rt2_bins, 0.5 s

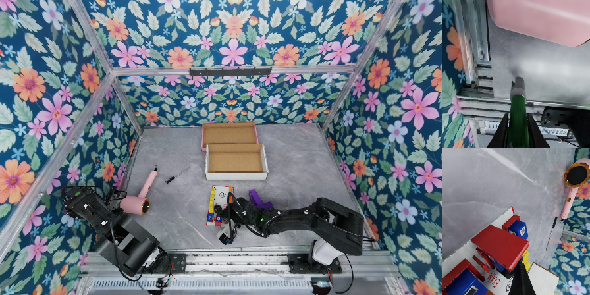R 181 67 52, 30 73 -61, 22 57 79, 0. L 116 482 114, -2 1 -100, 9 -100 -1, 20. Camera -107 50 910, 61 1 -79, 0 -100 -2

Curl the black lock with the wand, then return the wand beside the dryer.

0 128 128 128 128 128 128 255 128 128 117 127 128 128 255
